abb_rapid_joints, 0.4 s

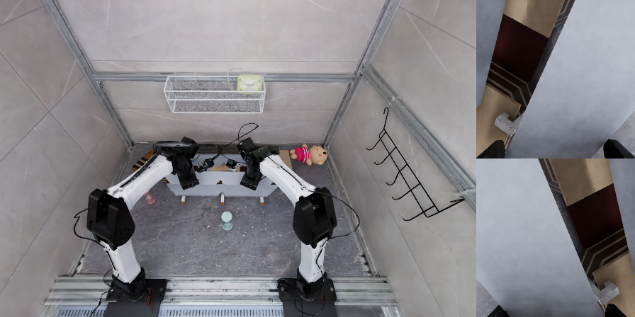R joints 29 109 97 -60 9 -39, 392 -120 154, 34 0 -94, 86 -41 31, 72. L joints -25 106 95 -60 -9 44, 396 150 155, 35 0 -94, -86 -39 -32, 72. Camera -125 -53 888, 65 -1 -76, 0 -100 0
T_ROB_R: MoveAbsJ [29.5,109.2,97.5,-59.7,9.3,-39.1], vmax, fine, tool0;
T_ROB_R: g_MoveTo 71.5;
T_ROB_L: MoveAbsJ [-25.1,106.2,94.9,-59.6,-8.9,43.7], vmax, fine, tool0;
T_ROB_L: g_MoveTo 71.9;

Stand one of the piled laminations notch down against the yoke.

T_ROB_R: MoveAbsJ [30.4,100.2,85.9,-33.5,18.9,-38.8], vmax, fine, tool0;
T_ROB_R: g_MoveTo 68.7;
T_ROB_L: MoveAbsJ [-26.6,98.0,84.2,-33.9,-17.1,42.6], vmax, fine, tool0;
T_ROB_L: g_MoveTo 68.3;
